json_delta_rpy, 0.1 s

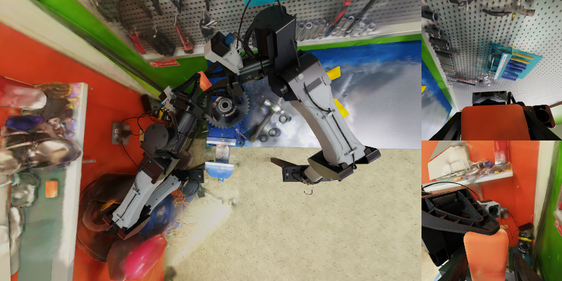R 327 68 426, -10 98 -20, 98 5 -21, 52. L 323 81 430, 86 -51 -5, 17 19 97, 70. Camera 150 -11 826, 5 19 -98, -6 -98 -20

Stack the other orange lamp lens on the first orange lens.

{"right": {"position": {"x": 0.1, "y": -8.3, "z": -1.7}, "rotation": {"roll": -0.4, "pitch": 0.2, "yaw": 0.0}, "grip": 0.58}, "left": {"position": {"x": 0.1, "y": 9.8, "z": 0.1}, "rotation": {"roll": 0.5, "pitch": -0.1, "yaw": 0.7}, "grip": 0.59}}
